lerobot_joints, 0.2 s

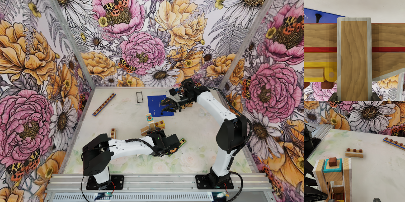R joints 19 108 99 -56 -71 -65, 334 -19 266, -18 94 -30, 98 20 3, 40. L joints -70 97 67 -45 -60 98, 251 39 154, 86 17 -48, -27 95 -14, 31. Camera -124 54 866, 64 -1 -77, -1 -100 1
{"right_j1.pos": 19.3, "right_j2.pos": 108.0, "right_j3.pos": 99.3, "right_j4.pos": -56.2, "right_j5.pos": -70.9, "right_j6.pos": -65.5, "right_grip.pos": 43, "left_j1.pos": -70.1, "left_j2.pos": 97.1, "left_j3.pos": 67.0, "left_j4.pos": -44.8, "left_j5.pos": -60.4, "left_j6.pos": 98.2, "left_grip.pos": 34}

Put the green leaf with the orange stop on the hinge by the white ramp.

{"right_j1.pos": 16.2, "right_j2.pos": 95.8, "right_j3.pos": 87.7, "right_j4.pos": -51.2, "right_j5.pos": -57.0, "right_j6.pos": -49.1, "right_grip.pos": 43, "left_j1.pos": -70.1, "left_j2.pos": 103.8, "left_j3.pos": 62.4, "left_j4.pos": -40.6, "left_j5.pos": -60.6, "left_j6.pos": 100.2, "left_grip.pos": 0}
